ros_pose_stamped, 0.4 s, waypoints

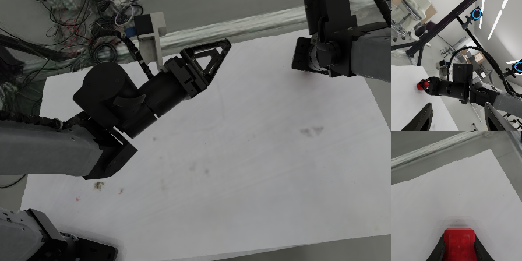R 524 -102 35, 61 3 -79, 0 -100 -5, 30. L 358 77 215, 77 -64 9, -42 -40 82, 63. Camera 57 -4 562, 40 21 -89, 24 -96 -12
right_pose: {position: {x: 0.5236, y: -0.1024, z: 0.0345}, orientation: {x: -0.946, y: 0.010, z: -0.323, w: 0.021}}
right_gripper: {position: 0.0305}
left_pose: {position: {x: 0.3579, y: 0.0767, z: 0.2152}, orientation: {x: 0.670, y: 0.092, z: 0.499, w: 0.542}}
left_gripper: {position: 0.0634}

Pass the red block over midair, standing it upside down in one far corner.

right_pose: {position: {x: 0.5366, y: -0.1073, z: 0.0328}, orientation: {x: -0.930, y: 0.004, z: -0.369, w: 0.000}}
right_gripper: {position: 0.0153}
left_pose: {position: {x: 0.3579, y: 0.0767, z: 0.2152}, orientation: {x: 0.670, y: 0.092, z: 0.498, w: 0.542}}
left_gripper: {position: 0.0637}
